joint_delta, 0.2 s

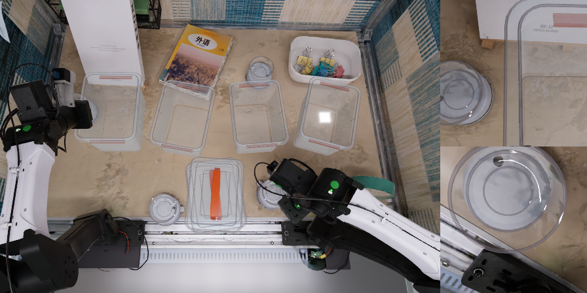R joints 54 55 47 -82 1 16, 76 -209 124, 1 1 -100, 62 -79 0, 0. L joints 16 69 53 -35 12 9, 326 359 173, 64 -3 -77, 2 -100 5, 2. Camera 1 3 877, 30 -2 -96, 0 -100 3

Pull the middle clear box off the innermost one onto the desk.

R500500500501500500500 L488516433621507483498
